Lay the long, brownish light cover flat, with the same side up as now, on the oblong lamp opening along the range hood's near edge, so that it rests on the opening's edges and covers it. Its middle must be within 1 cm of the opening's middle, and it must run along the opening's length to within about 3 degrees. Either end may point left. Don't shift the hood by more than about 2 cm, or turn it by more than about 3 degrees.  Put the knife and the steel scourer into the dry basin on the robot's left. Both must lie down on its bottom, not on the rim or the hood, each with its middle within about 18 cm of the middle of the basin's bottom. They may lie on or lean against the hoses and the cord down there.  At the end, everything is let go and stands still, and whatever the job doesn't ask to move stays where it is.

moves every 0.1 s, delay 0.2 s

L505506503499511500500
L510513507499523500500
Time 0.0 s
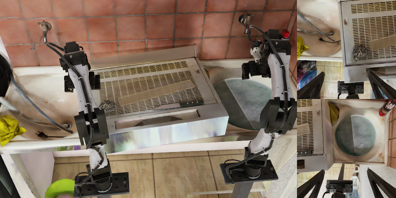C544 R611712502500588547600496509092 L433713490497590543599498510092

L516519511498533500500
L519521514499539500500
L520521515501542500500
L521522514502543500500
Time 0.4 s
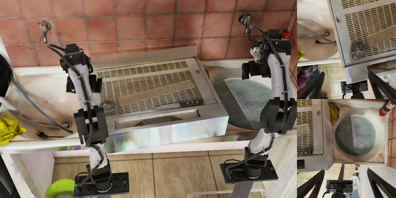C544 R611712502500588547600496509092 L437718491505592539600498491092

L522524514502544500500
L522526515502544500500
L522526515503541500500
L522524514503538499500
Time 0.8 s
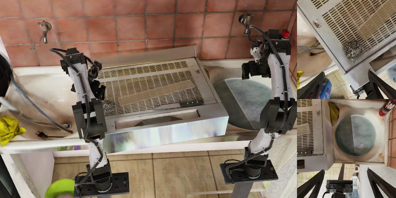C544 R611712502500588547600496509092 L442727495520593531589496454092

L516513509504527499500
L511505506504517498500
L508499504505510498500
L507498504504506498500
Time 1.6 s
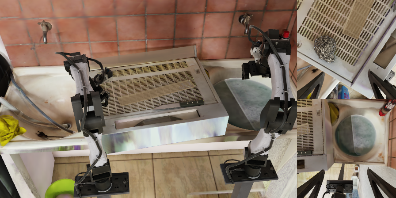C544 R611712502500588547600496509092 L448735497530593523567497425092

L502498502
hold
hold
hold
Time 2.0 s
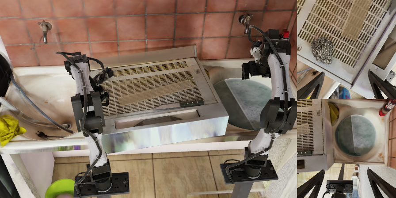C544 R611712502500588547600496509092 L450734498532592523565497424092

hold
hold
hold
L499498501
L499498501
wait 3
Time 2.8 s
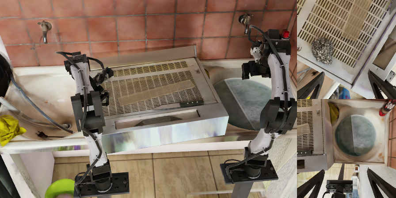C544 R611712502500588547600496509092 L449734498532592523565497424092

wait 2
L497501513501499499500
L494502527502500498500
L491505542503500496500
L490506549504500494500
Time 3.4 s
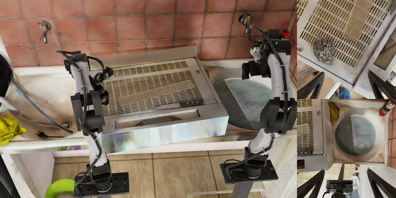C544 R611712502500588547600496509092 L449734502532592524565497424092

L491507546504500494500
L493508540504500495500
L495511526504499496500
L497515515503499497500
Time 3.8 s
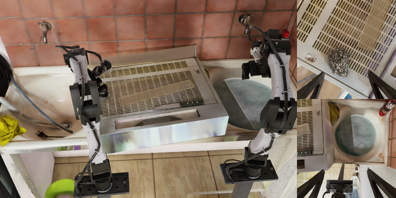C544 R611712502500588547600496509092 L446737517536590526564496423092

L499519505
L500527498497499497500
L501530495496498497500
L501530495496498498500
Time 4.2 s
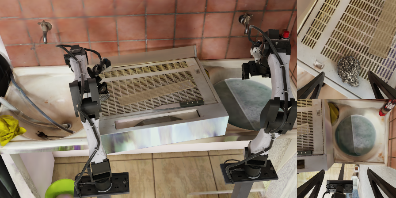C544 R611712502500588547600496509092 L446740523537588531564501423092

L501523494496499498500
L501515493497498498500
L500510495497498498500
L500509494497498498500
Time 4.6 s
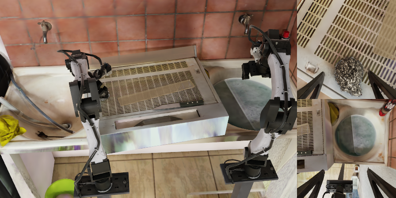C544 R611712502500588547600496509092 L446746523537588530564500423092

L500507494497498498500
L500507494497498498500
L500506495498499498500
L500503497
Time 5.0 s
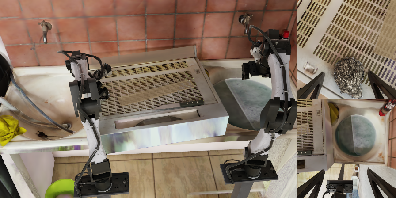C544 R611712502500588547600496509092 L446747522537588530564499423092

hold
hold
hold
L499500500500499500492
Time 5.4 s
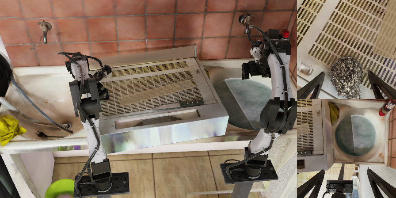C544 R611712502500588547600496509092 L446748521538588528564497423092

L499500500500499500492
L500499500500500500484
L500499500500500500484
L500499500500500500484
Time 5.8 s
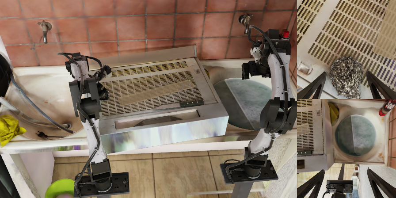C544 R611712502500588547600496509092 L446749521538588528565496424081

L500499500500500500484
L500499500500500500484
L500499500500500500484
L500499500500500500484
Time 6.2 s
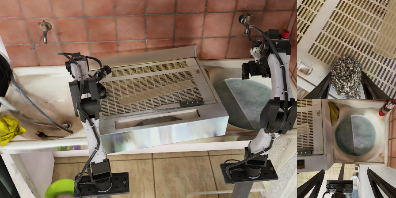C544 R611712502500588547600496509092 L446749521538588528565496424056

L500499500500500500492
L500499500500500500492
L499488500500500500492
L499476500
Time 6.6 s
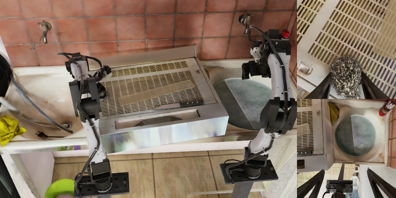C544 R611712502500588547600496509092 L446749521538588528565496424056

L493462504
L487456508504500502490
L484462508504501501490
L484470507503502501490
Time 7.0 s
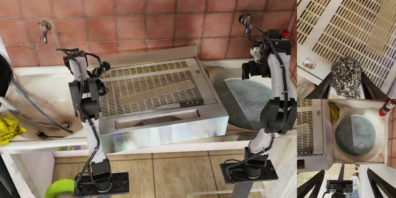C544 R611712502500588547600496509092 L445738520539588527566494425056

L490484506503503501490
L495494507503503502490
L500499505502503501490
L500500504501503501490
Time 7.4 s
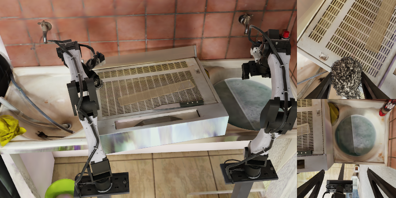C544 R611712502500588547600496509092 L441731521538588529567495426056

L500500504501503501490
L500500504501503501490
L501500503
L501500502
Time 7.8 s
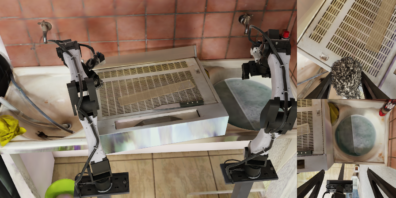C544 R611712502500588547600496509092 L441731521538588529566496425056

hold
hold
hold
hold
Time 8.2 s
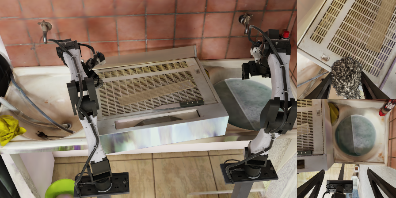C544 R611712502500588547600496509092 L440731522538588529565497424056

L483497499500491500490
L466495498501483500490
L444492497501473499490
L430489496501465499490
L427488496501461500490
L427491496500460500490
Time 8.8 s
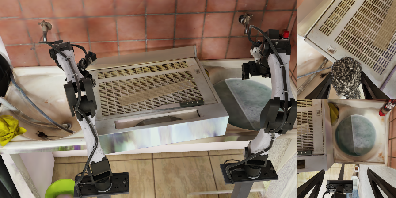C544 R611712502500588547600496509092 L426729521532587537579497439056

L429496495499459499490
L428500495498458499490
L429507494498457499490
L430511494499456499490
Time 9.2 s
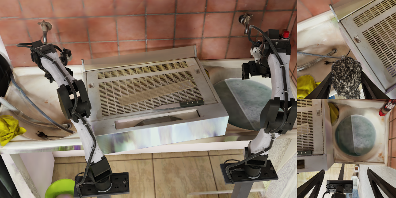C544 R611712502500588547600496509092 L402726521515586549596498473056

L436531494498458498490
L443550493497461497490
L461576491495468495490
L473587491494475495490
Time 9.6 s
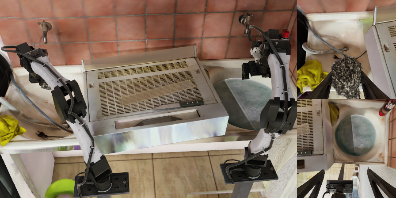C544 R611712502500588547600496509092 L382729523495583555600501507056

L482591490493479495490
L484588490494481496490
L485589490495482496490
L486590490495483497490
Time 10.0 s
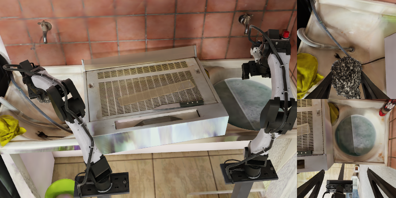C544 R611712502500588547600496509092 L372754524485584553596499528056

L487590489495483497490
L487589488494483497490
L487584489494485497490
L486579490495487498490
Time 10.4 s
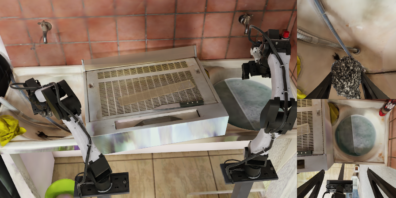C544 R611712502500588547600496509092 L367780525480584551592498539056

L486573492496490498490
L484567493496492499490
L481553496497493500490
L479538500499494502490
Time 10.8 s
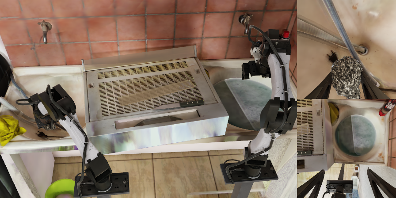C544 R611712502500588547600496509092 L364810525480586546589496546056

L480525502500495503490
L481520501500495503490
L486513498500495503516
L488508496499495503516
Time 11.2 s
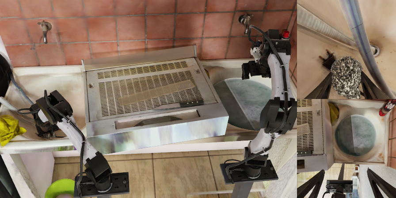C544 R611712502500588547600496509092 L361821526480587545588496547056

L491506493498495502510
L492503494499495502500
L492502494499496502500
L493503494499496502500
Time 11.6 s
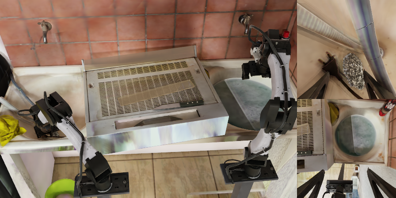C544 R611712502500588547600496509092 L359823527479586546588496548071

L494503494499496501500
L496503495499497501500
L499503496
L501502498
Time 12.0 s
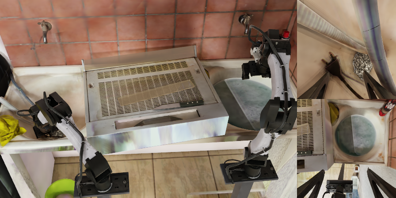C544 R611712502500588547600496509092 L358823526476586545587498550071

L502502498
L503502498
L503502499
L503502499
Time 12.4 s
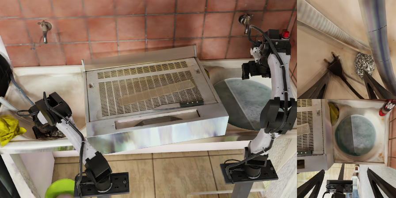C544 R611712502500588547600496509092 L357823526475586545586499551071

L503502498
L503502498
L502501499
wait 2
L501486500
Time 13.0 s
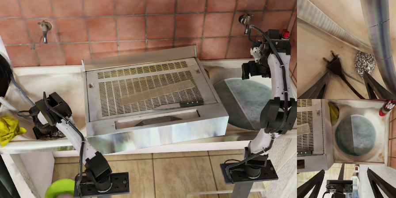C544 R611712502500588547600496509092 L358824525476586544586498551071

L502472500
L509451497
L511426499503500503500
L510403502505502505500
L511396503506504505500
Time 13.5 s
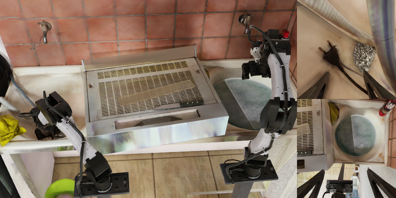C544 R611712502500588547600496509092 L362823521480589540586497551071

L513398504505508505500
L514403504504511504500
L514405505504513504500
L513402509506515504500
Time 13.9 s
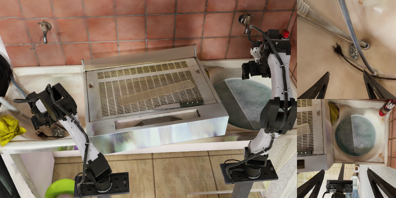C544 R611712502500588547600496509092 L366792517480589540587497549071

L509393514509516506500
L508388514510517507500
L513388512510518507500
L517391510510519507500
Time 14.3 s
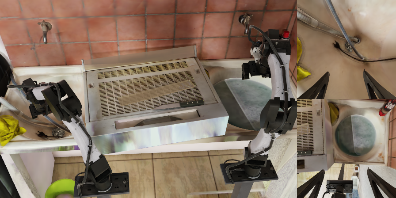C544 R611712502500588547600496509092 L371769515487591540592496540071

L531400508510522506500
L544406507511525506500
L562421506511528505493
L573433506511531505493
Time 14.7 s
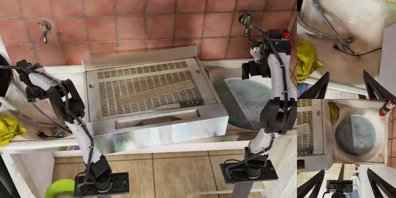C544 R611712502500588547600496509092 L379744515494591542597495524071

L582450504510532504492
L586465501508532503495
L589479496506531501493
L589486494505531500495
